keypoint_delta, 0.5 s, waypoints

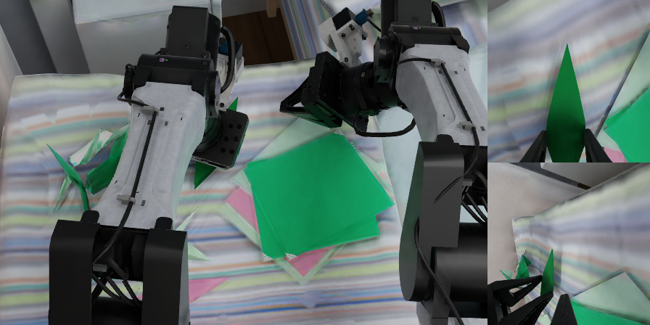R 58 751 498, -74 64 22, 65 76 -2, 0. L -40 777 454, 12 95 29, 94 -2 -35, 39. Camera 810, 0 87 48, 100 0 0

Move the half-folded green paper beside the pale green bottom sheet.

R499499500499501500500501501 L503516508492501505502500499
